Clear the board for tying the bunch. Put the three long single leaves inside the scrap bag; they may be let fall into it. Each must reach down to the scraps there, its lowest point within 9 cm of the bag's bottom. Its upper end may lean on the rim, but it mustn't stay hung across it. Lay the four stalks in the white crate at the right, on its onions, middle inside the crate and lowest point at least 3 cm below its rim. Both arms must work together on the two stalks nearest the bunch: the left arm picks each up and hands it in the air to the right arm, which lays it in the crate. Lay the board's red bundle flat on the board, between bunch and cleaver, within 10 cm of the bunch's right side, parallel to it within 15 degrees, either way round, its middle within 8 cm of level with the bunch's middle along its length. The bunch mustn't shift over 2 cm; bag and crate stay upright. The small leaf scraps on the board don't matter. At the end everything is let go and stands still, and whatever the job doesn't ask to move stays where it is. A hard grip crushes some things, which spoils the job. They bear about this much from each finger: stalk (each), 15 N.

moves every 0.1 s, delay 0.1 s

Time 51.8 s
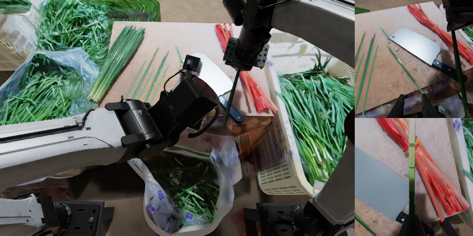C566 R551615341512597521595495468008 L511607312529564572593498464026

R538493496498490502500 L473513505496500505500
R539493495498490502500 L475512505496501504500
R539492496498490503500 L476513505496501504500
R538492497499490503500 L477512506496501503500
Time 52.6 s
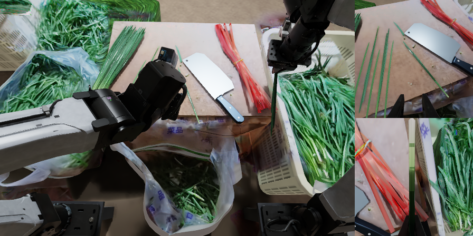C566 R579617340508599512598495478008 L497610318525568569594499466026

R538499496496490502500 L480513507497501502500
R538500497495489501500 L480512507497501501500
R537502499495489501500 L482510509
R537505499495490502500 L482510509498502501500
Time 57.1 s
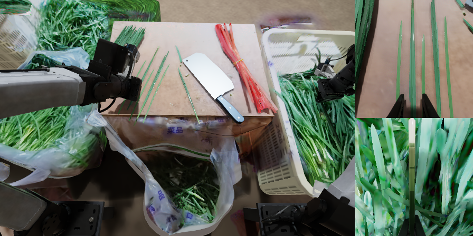C566 R641661339500600492600500499013 L468632337518582554595500468026

R500500499500500500513 L498515499497500501500
L499515500497500501500
R499489499501501500500 L500507501
R498478499502502500500 L501501502
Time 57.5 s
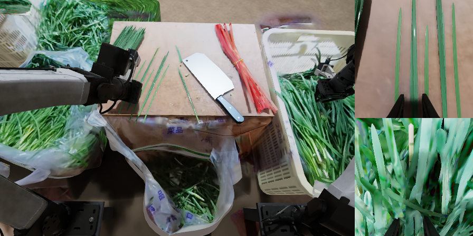C566 R640661339500600492600500499032 L468637336517585550595500468026

R498464500504503500500 L501497503
R497449500505504500500 L502497503
R499442504507505498500 L502497503
R499436506508506498500 L501497502
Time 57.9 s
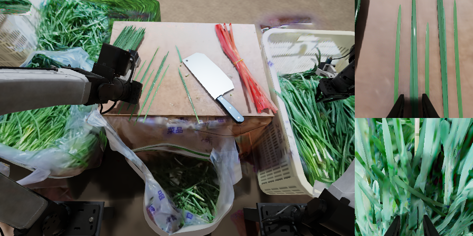C566 R639656337498600492600502498032 L468638336517585550595500468026

R497437504508506498500 L501498501
R495444502506505499500
R491445502507505499500 L500504500499500501500
R486443502507506499500 L500510499497500501500
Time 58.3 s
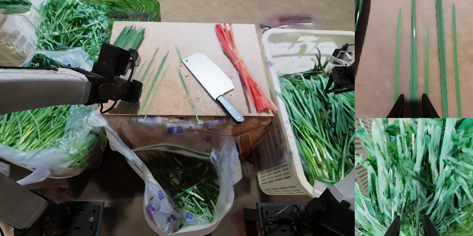C566 R639642338499600497600501494032 L468637337517584551595500468026

R487448504507505498500 L500512499497500502500
R480450503508505498500 L500510498497500501500
R472454503507505499500 L499507497
R464458502507505499500 L499507496
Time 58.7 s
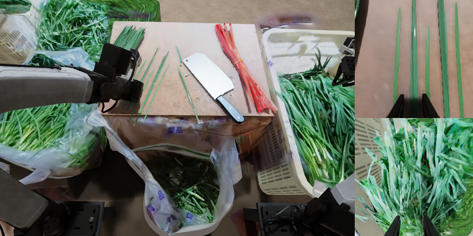C566 R636630338500600502599501490032 L468638337517585550595500468026

R462459504508505499500 L499507496
R459464503509506499500 L499507496498500501484
R459467504509506499500 L499506496498500501484
R459471505510507498500 L499506495497500501492
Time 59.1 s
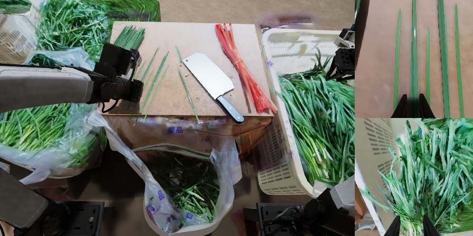C566 R623622337499600504599501488032 L468638338517585551595500468015

R460472508511507498500 L499506495497500501500
R460473508511507498500 L498506495
R461472509512508498500 L498506495
R461473508512508498500 L498503495
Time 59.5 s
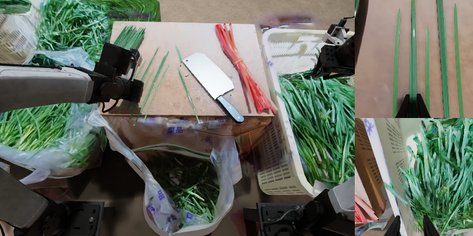C566 R609618336499600508599502484032 L468638338517585551595500467011

R461473508512508497500 L498500495499500501500
R462473508512508497500 L498489494
R462474508512508497500 L497479492
R466475507512508497500 L499464489500500500500
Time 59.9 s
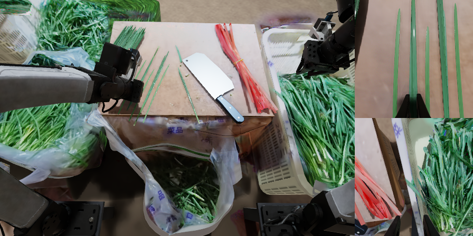C566 R595614337500599513598503481032 L468638338517585550595500468011

R469475506511508497500 L501451487503500499500
R477477506511508498500 L504446493506500498500
R475477507511508498500 L517447496510501496500
R471476506511508498500 L526454495511500496500
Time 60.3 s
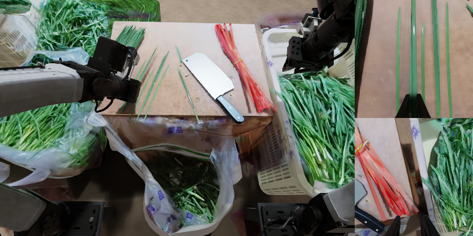C566 R584611337501599517598503478032 L468631333517586548594500466011

R464474506512508497500 L534464492511500496500
R461472506513508498500 L537468492512498496500
R462471507513509498500 L537472495513497495500
R464470508514509498500 L537473497515496495500
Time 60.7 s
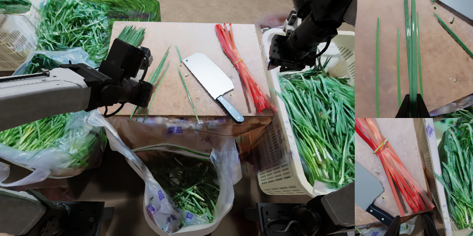C566 R571608336503598520597502476032 L479627327520585549592500462011

R465469510514509498500 L537474500516495494500
R464468510514509499500 L538476500516495493500
R463469510514510499500 L538479500515495493500
R463474509513510499500 L538482501514495493500
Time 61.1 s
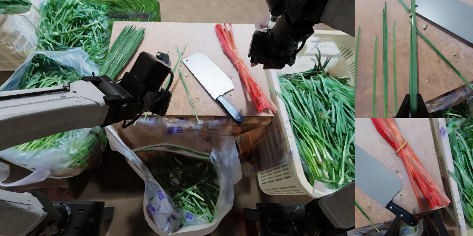C566 R558604336505596526596503472032 L492624322523580556592502460011

R463480509511509499500 L539483501514495493500
R463487510509509499500 L541479502515494492500
R466494511507508499500 L541474504515494491500
R470496511506507499500 L537473506515495491500
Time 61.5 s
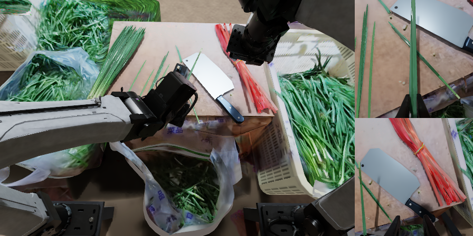C566 R544601337506595532595505469032 L504627317524577560591504459011

R476496510506506499500 L530474507513495491500
R486493509507505499500 L519475509511495492500
R489493509507504499500 L517476509510495493500
R490492509507504499500 L517476508510495493500
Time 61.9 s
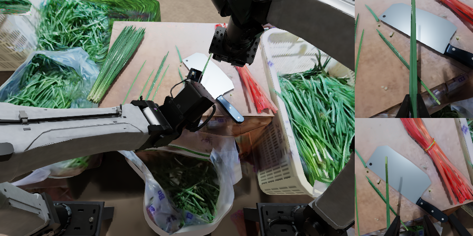C566 R537603338507595532594504467032 L511626316525573564592504460011

R488493510507503500500 L519477507510496493500
R487494510506503500500 L517478506509497493500
R488493510506503500500 L515478506509496493500
R489492511507503500500 L514477507508496493500
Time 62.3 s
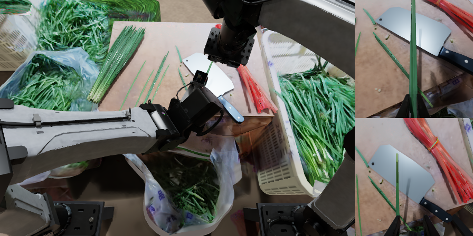C566 R534604338507594532594504466032 L515626315525571566592504460011

R490493509507502499500 L516477507508497493500
R490493508506502499500 L515477507508497493500
R492492509506502500500 L512478507508497493500
R495491509506502500500 L509479507507497494500
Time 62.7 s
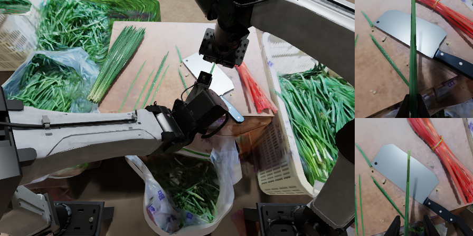C566 R531605339507594532594504466032 L518626314526569567592504461011

R497490508506502500500 L507478508507497494500
R497490508506502500500 L506479508507497494500
R498490508506502500500 L507479508507497494500
R497490508506502500500 L507479508506497494500
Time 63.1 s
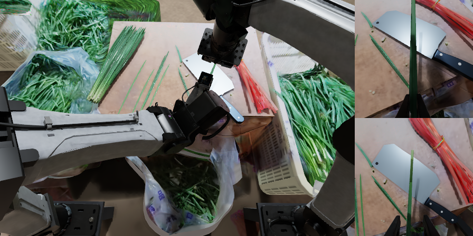C566 R531605339507594532594504466032 L518625315526568568592504461011

R497491507506502500500 L506481507505497494500
R497493506505501500500 L504484505504498495500
R498496504503501500500 L502489503503499497500
R500496503 L501492501
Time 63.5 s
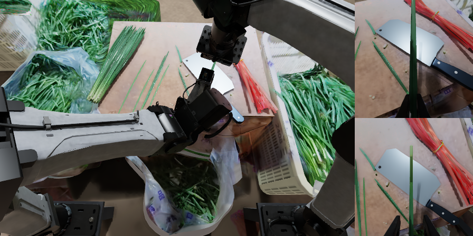C566 R530603340508593536593505465032 L520622316527565572593502463011

R500497502 L500494499
L500495499
L500495499
L499497499
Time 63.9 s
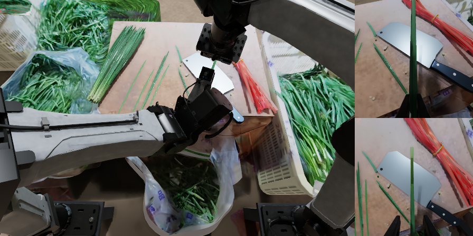C566 R530602341509592537593506464032 L520621317527563573593502464011

hold
hold
L499503499
L499503499
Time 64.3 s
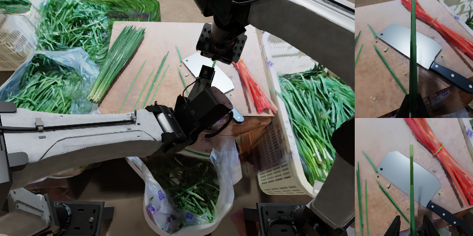C566 R530602341509592537593506464032 L520620317528563573593501464011

L499503499
L499503499
L499503499
L499503499
L499503499
R500506503 L499503499
R500512506498500499500 L499502499
R501517507497500498500 L499502499
R501520507496500497500 L499502499
R503519505496500498500 L499502499
R504513505497500498500 L499502499
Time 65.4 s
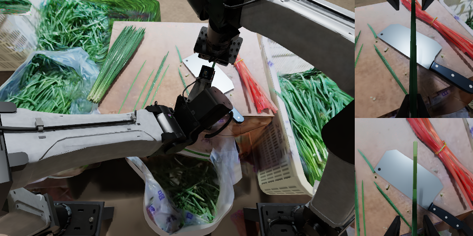C566 R529607342510593535593503464032 L520620317528563573593501464011

R504510505
R503510505498499499500
R503511504497499498500
R503512504497499498500
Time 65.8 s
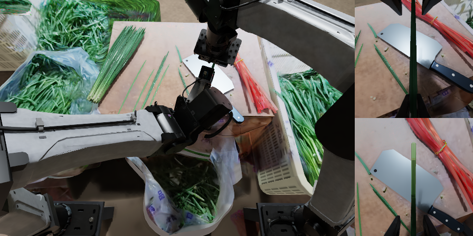C566 R530609344511594533593502464032 L520620316527563573593501464011

R502510503497499499500
R503508500
R502505500
R502504499
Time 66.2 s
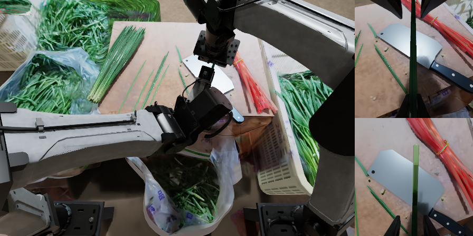C566 R530611345512594532593501464032 L520620316527563573593501464011

R502504499
R502504499
R502504499
R501504499499499499476
R500503498499499500476
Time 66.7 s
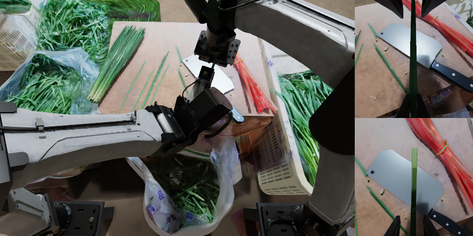C566 R530611345512594532593500464026 L520620316527563573593502464011

R500502498499500500489
R500502498
R500501498
R500501498
R500501498
R500501498
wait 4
L501500500500500500515
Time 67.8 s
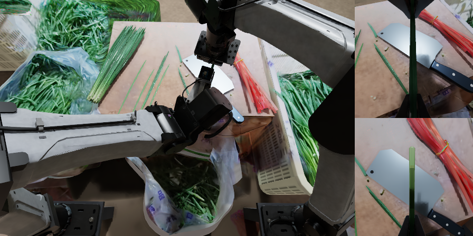C566 R530612345512594532593500464007 L520620316527563573593502464011

L501500501500500500515
L501500500500500500508
hold
hold
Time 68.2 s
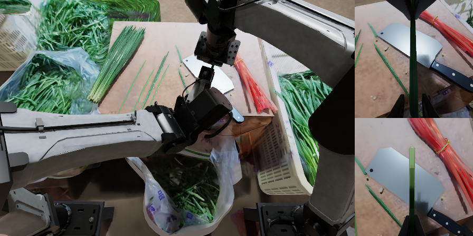C566 R530612344511595530594500465007 L520620316527563573593502464026

hold
L498493495
L496486489
L493477482
L490469479
R509500500500499499500 L486477487
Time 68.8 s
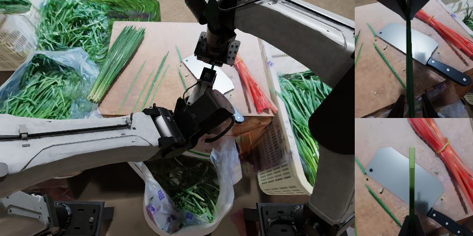C566 R530612344512595530594500465007 L520616312529564571592501461026

R516499498499498499500 L483489496500497501500
R529497496498496500500 L478499502499496503500
R536488497499495502500 L475502505498496503500
R539479497500493504500 L473498507498496502500
